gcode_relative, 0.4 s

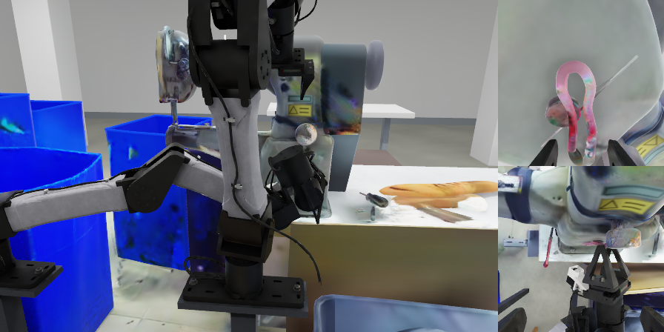R 276 -273 317, 48 -1 -88, 1 -100 2, 92. L 337 -327 148, 99 7 11, -13 64 75, 42. Camera -513 -294 391, 95 10 -29, 11 -99 0

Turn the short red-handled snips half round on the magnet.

T2 G91 G1 X0.2 Y-0.5 Z-0.8 A0.0 B0.0 C0.0 S40.4
